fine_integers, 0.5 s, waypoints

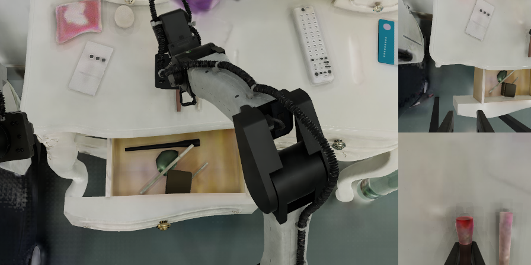R 442 -66 24, 44 0 -90, 0 -100 0, 11. L 256 197 178, 48 -19 -85, 4 -97 24, 23. Camera -4 4 895, 34 -12 -93, -3 -99 11
44154,-6610,2403,-30579,-39,-7039,1115,25601,19652,17809,28195,1501,7164,2279

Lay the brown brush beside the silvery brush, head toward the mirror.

45303,-6176,3791,-30131,-68,-7771,434,24734,18805,17565,27935,1037,6903,2278
